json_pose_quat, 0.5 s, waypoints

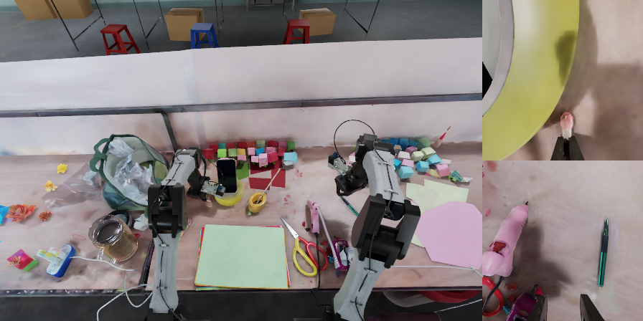R 403 -343 145, 14 7 -99, 42 -91 -1, 30. L 470 180 14, -7 -17 -98, -95 30 2, 6. Camera -78 12 860, 67 1 -74, -1 -100 -2
{"right": {"position": [0.403, -0.343, 0.145], "rotation": [0.019, -0.974, -0.214, -0.075], "gripper": 0.030}, "left": {"position": [0.470, 0.180, 0.014], "rotation": [0.082, 0.589, -0.802, 0.048], "gripper": 0.006}}

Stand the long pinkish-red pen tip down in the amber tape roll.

{"left": {"position": [0.469, 0.179, 0.050], "rotation": [0.075, 0.585, -0.799, 0.116], "gripper": 0.000}}
